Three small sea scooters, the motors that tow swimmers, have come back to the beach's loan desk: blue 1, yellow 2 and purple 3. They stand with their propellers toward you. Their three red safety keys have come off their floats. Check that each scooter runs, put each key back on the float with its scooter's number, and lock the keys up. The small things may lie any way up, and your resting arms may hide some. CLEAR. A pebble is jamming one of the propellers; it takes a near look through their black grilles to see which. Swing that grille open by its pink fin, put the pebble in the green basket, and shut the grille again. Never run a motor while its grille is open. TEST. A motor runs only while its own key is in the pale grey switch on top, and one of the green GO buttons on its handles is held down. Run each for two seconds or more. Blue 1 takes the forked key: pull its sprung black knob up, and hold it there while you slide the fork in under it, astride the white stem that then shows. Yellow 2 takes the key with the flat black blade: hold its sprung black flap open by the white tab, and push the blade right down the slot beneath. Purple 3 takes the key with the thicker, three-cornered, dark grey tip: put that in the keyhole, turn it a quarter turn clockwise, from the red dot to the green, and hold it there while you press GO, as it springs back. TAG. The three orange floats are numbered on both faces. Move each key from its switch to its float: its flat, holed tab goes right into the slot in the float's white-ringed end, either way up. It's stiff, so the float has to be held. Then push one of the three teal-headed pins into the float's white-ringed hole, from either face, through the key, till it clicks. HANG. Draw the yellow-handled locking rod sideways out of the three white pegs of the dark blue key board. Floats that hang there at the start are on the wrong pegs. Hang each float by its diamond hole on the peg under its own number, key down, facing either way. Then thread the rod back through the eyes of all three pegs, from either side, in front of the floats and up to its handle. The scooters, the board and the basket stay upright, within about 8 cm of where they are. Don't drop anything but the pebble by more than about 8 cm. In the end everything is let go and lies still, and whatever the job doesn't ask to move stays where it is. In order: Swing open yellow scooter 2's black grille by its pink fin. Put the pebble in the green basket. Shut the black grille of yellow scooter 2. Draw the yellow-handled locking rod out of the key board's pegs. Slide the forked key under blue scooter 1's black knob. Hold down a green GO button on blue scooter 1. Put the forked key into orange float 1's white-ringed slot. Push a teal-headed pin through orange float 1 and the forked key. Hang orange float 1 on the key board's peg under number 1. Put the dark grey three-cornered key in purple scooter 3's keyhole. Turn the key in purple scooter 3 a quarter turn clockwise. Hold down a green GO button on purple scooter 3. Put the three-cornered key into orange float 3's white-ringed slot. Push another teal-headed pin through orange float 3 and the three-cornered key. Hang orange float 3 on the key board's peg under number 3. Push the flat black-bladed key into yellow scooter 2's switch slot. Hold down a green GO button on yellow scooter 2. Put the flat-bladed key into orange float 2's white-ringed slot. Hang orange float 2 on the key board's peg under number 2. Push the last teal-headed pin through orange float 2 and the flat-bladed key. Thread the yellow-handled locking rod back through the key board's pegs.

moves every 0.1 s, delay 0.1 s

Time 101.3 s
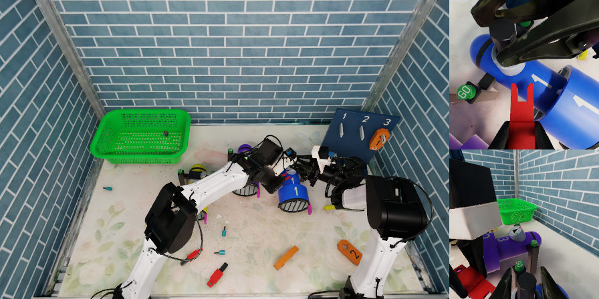C551 R558685382412498547547497588031 L544695369552579532554498416024

R501512501493500501500 L492474518508494500490
R502512501493500501500 L490477520508494501490
R502512501493500501500 L490480521508494501490
R502512501493500501500 L490483521507494501490
R502512502493500501500 L490486521507494502490
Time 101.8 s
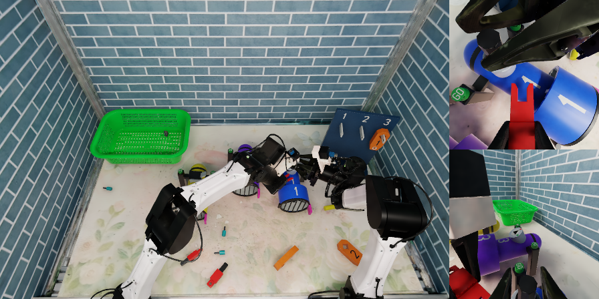C551 R558684382411497546546495588031 L546693367553580530552497415024

R502513502493500501500 L490488521507494502490
R502513502492499501500 L489487522508493501490
R502514501492500501500 L489486523508493501490
R502514501491500501500 L488485524509492501490
R502515501491500501500 L488485525509492501490
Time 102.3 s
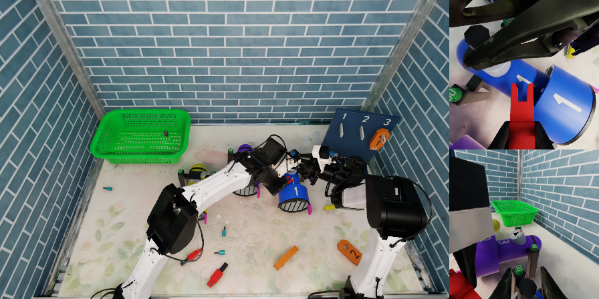C551 R558683382411496545545493589031 L546693366553581527551496414024

R502515501491500501500 L488485525509492501490
R502514501491500501500 L487485525509492501490
R501511501493500501500 L489485523509493501490
R501507500495500501500 L491485521508494501490
R500504500 L493486518507495500490
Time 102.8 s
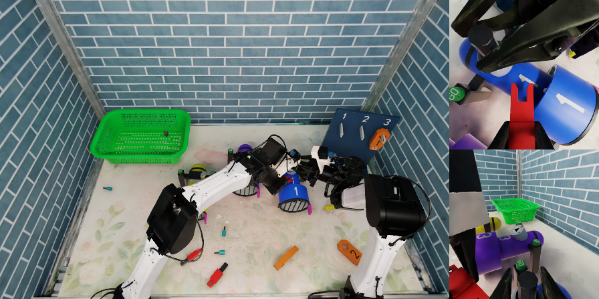C551 R558686382411498545545499589031 L546693367551581529552498415024

R500501500 L494488514506496499490
L496494507503497500490
L499496501
L500497498
L500497497
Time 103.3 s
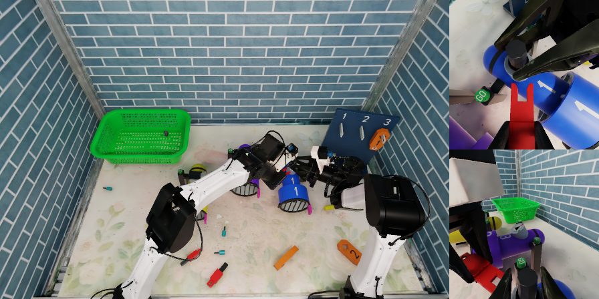C551 R558687382411498545545501589031 L544691371549579536556503417024

L501497496
L501497497
L501497497
L500497497
L500498498
L500500498
L499502498
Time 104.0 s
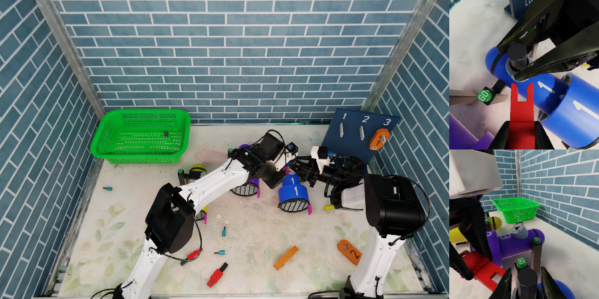C551 R558687382411498545545501589031 L544690371550578537556503417024

L499503499
L499503499
L499503499
L499503499
L499503499
L499502499
L499502499
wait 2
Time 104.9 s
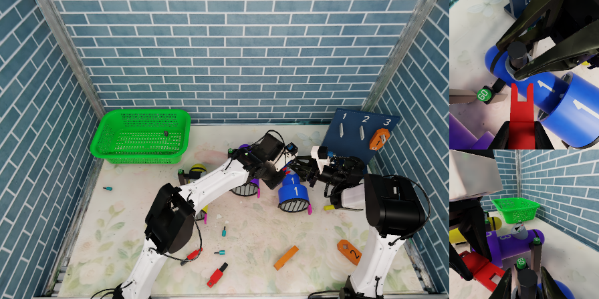C551 R558687382411498545545500589031 L544690371550579537556503417024

hold
hold
R500500500500500500469
R500500500500500500469
R500500499500500500483
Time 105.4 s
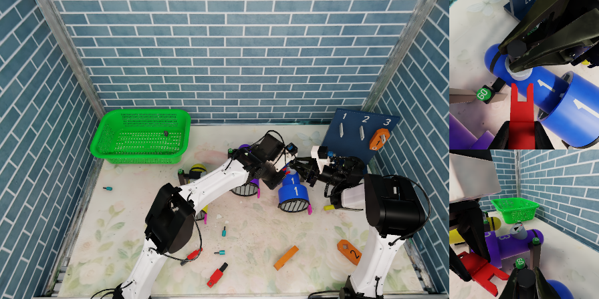C551 R558687383411498546546500589018 L544690371549579537556503417024

R500500499500500500483
R500500499500500500483
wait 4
R500492500503500500490
R500483500506500499490
R500474500509500499490
R501467501512500499490
R501467501512500499490
R501467501512499499490 L502500502
R500468501512499498490 L503500504
R500469501512499498490 L505499505501500499490
R500469501512500498490 L507498507
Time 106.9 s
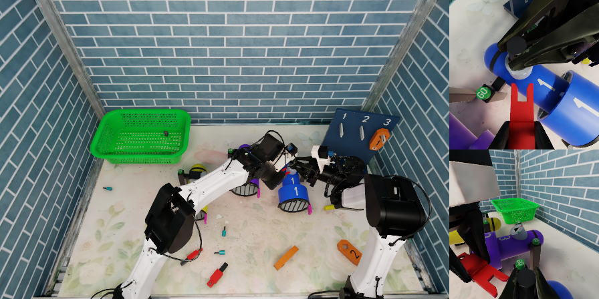C551 R558686383411498546546501589018 L543690371549579536556503417024

R500476501509499499490 L508499508
R500482500507499499490 L508500509
R500489500505499499490 L508505508501499500490
R500489500505499499490 L506512506
R500492500504499499490 L506516505
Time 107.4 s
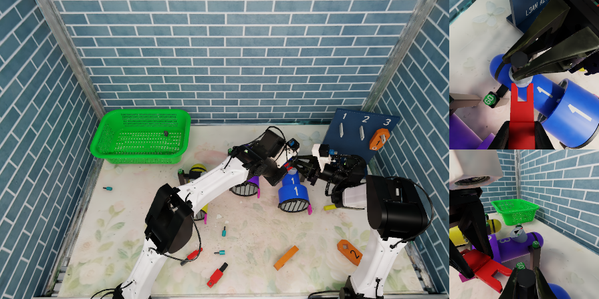C551 R558684383411498546546501589018 L545686372552577539556504418024

R500495500502499499490 L505517507
R500498500501499500490 L506517507
R500500500499499500490 L506517508
L506518506
L505519506
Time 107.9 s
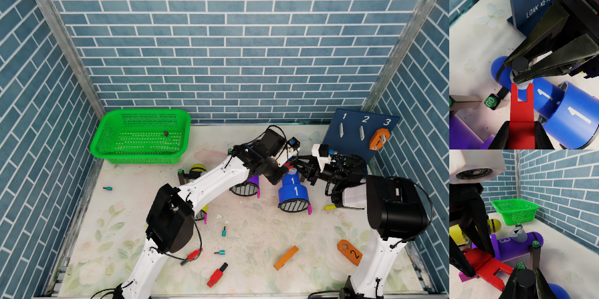C551 R558685383411498546546501589018 L545685373552576539557504418024

L505519505
L504519505
L504519505
L504517504
L503510502
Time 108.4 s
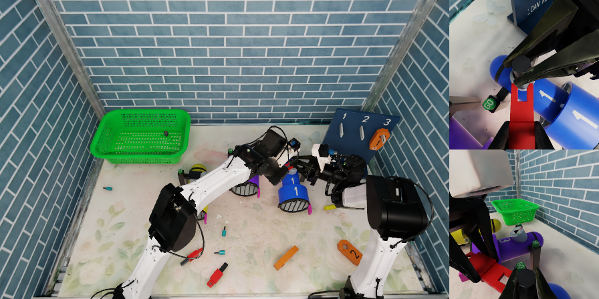C551 R558685383411498546546501589018 L546689374550578538557504418024

L502501502
L501495501
L500496501
hold
hold
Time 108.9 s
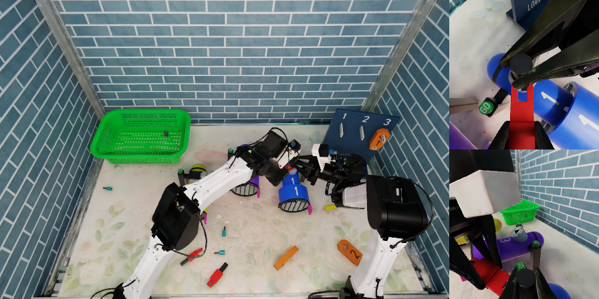C551 R558685383411498545545501589018 L547690374550578538557504418024

hold
L501501499
L501503498
L501503499
L500503500
L500503500
L500503500
L500503500
L500503500
L499502499
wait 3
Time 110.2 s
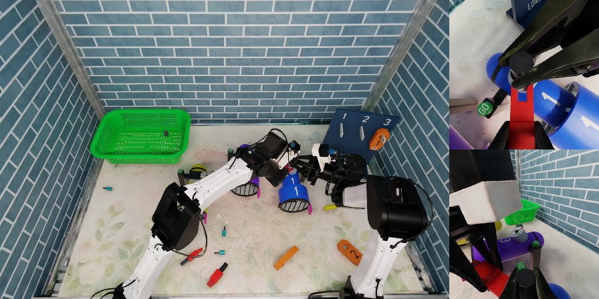C551 R558685383411498545545501589018 L547691374550578538557503418024

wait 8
L502499500
L505499501499500500490
L506499502
L509499504
L512502506499501499490
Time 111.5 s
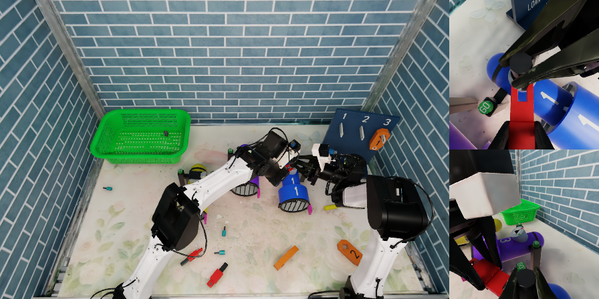C551 R558685383411498545545501589018 L547689374550578538557503418024

L511508506
L513510507
L516510509
L516510509
L519510511500501497490
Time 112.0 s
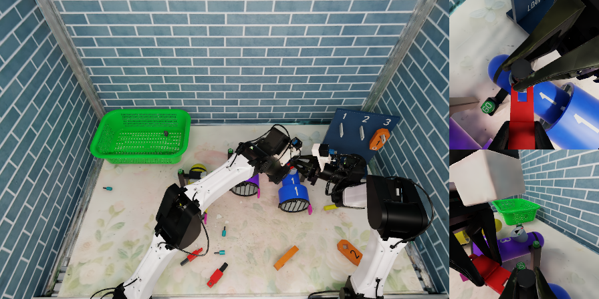C551 R558685383411498545545501589018 L547688374548580536557503418024

L521511512501501496490
L522511513501501495490
L522512513502501494490
L522512513503501494490
L522512513503501494490
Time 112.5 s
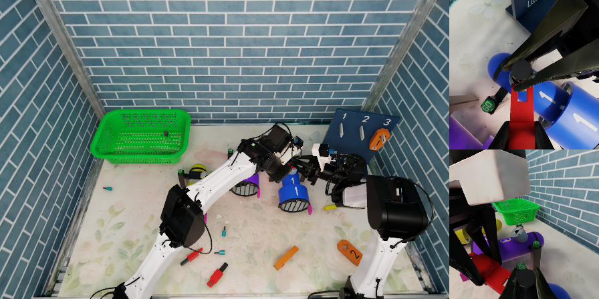C551 R558685383411498545545501589018 L547687374546582535557502418024

L522512513504501494490
L522512513504501494490
L522512513504501494490
L522512513504501494490
L522512513504501494490
L516511512504501494490
L510510511504500494490
L506508508503500494490
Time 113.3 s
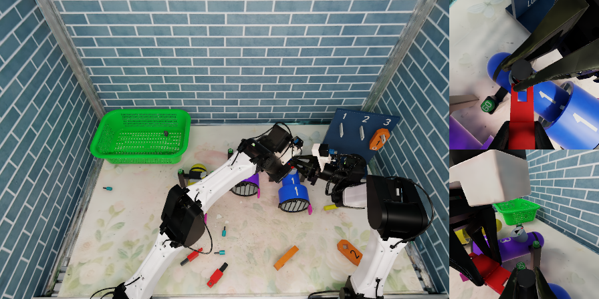C551 R558685383411498545545501589018 L547689374546582534558502418024

L502497505504501493490
L495494498502501495490
L493493494501501496490
L491491494501501497490
L493490496501501497490
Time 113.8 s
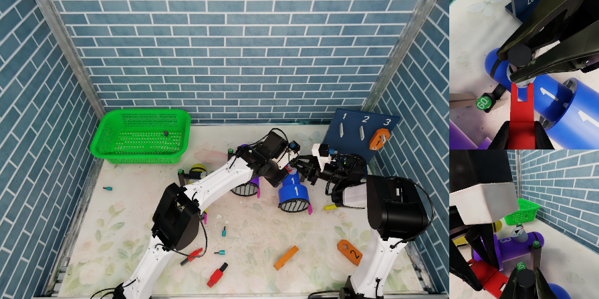C551 R558685383411498545545501589018 L545691373548580536558502418024

L496487499502501496490
L501484503503501495490
L503484506503501494490
L507487508503501494490
L508490507503501495490
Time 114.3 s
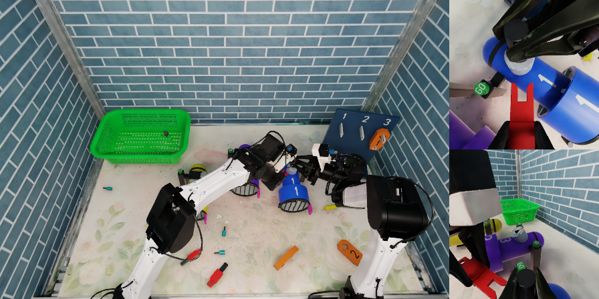C551 R558685383411498545545501589018 L543691370547581535558502418024

L510491507502501495490
L511492508502501496490
L513492508502501496490
L514493509502501496490
L511501507
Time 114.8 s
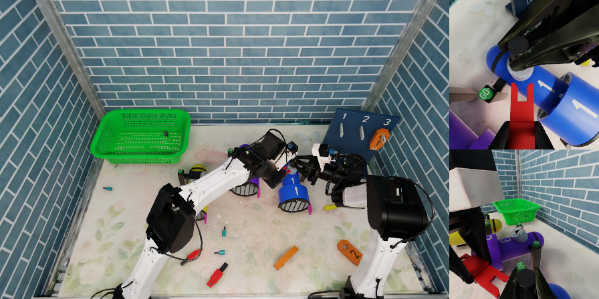C551 R558685383411498545545501589018 L544688372549579537558503418024

L507508506
L506512505
L506511505
L506511504
L506510504
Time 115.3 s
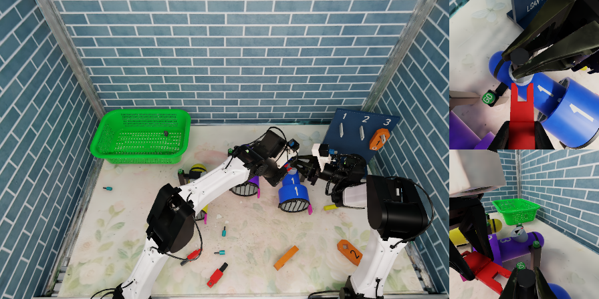C551 R558685383411498545545501589018 L545687372550578538558503418024

L506509503
L505503502
L504498501
L502495501
L501496500
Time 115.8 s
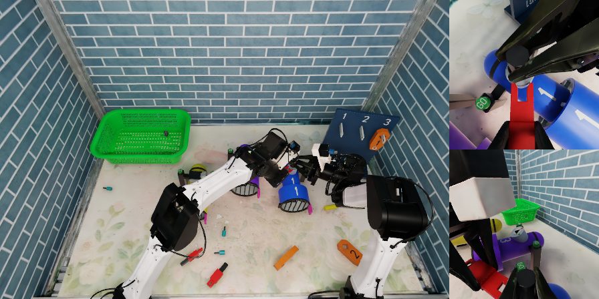C551 R558685383411498545545501589018 L546690373550579536557502418024

L501497501
L501497500
L501497501
L500497501
L500498501
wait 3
R501500500 L500501501
R502500501 L499502502
L499504503
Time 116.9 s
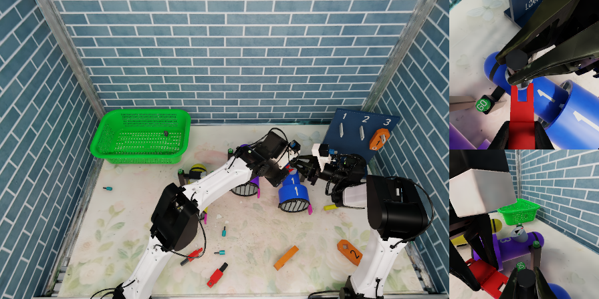C551 R558685383411498545545501589018 L547690373550578537557502418024

L499505504
L498507504499499501490
L498509505
L498509505
L497509505
L498509504
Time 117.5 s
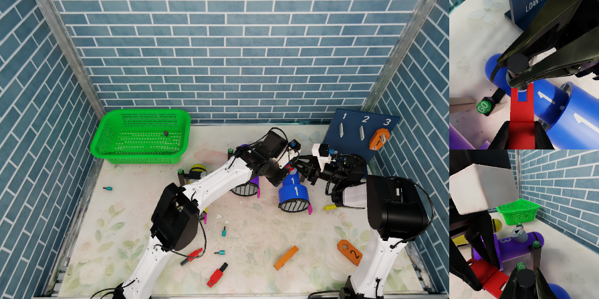C551 R558685383411498545545501589018 L547689374551578537557502418024

L498508504
L498508504
L498508503
L498508502
L498506501
L498503501
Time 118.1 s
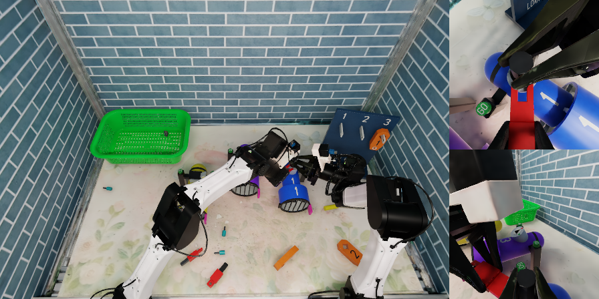C551 R558685383411498545545501589018 L547691374550578537557501418024

L498501501
L498501501
L498502500
L499502500
L499501499
hold
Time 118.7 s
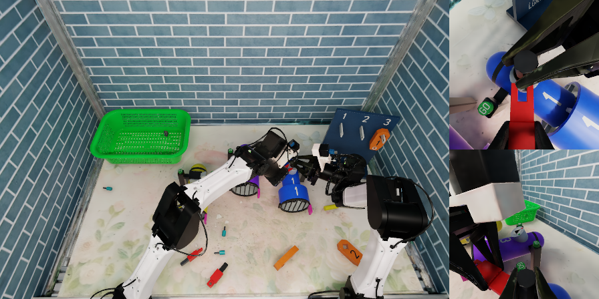C551 R558684382411498545545501589018 L547691375550578537558501418024

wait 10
R498501501 L500504499499501501490
R496502501501500499490 L501507500499501502490
R496502501 L503507499
R496503501 L504507499
R497503502 L505507499
R497503501 L506507499
R496502501 L506507499
R497503501 L506506500
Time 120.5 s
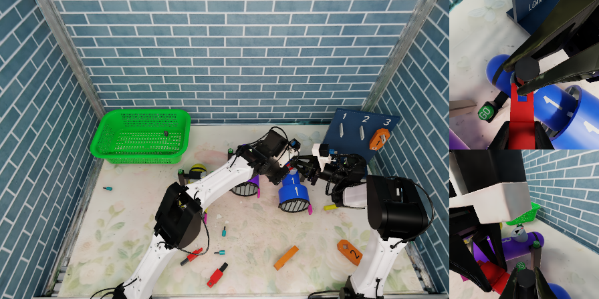C551 R558684382411498545545501590018 L548691376550578537558501418024

R498502501 L506506500
R498502501 L507505501
R499502501 L508504502
R500501501 L509504503
L508503504
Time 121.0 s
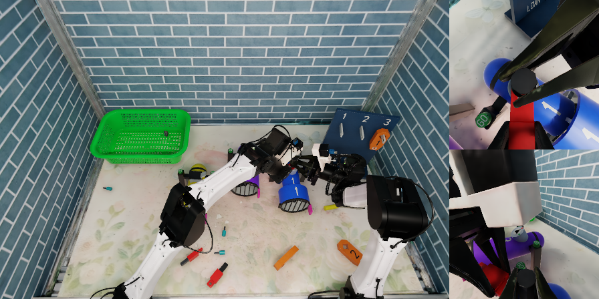C551 R558685382410498544544501590018 L550691376550579535557501418024

R501501500 L508502503501500501490
R501501500500500500490 L505501502
L504501502
L503501501
L503501501
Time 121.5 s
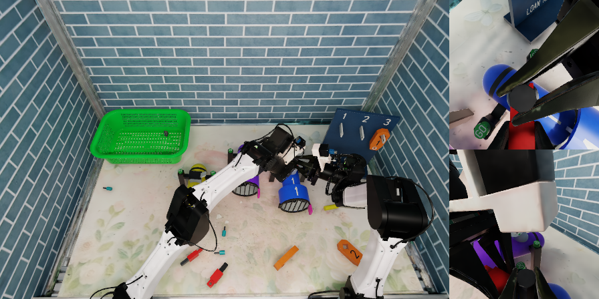C551 R558685382410498544544501590018 L552691378550579535557501418024

L502501501
L502501501
L502501501
L502501500
L502501501
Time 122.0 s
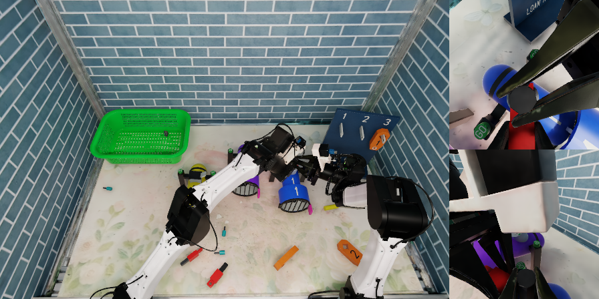C551 R558685382410498544544501590018 L552691378550579535557501418024

L502501501
L502501501
L502501501
L502501501
L502501501
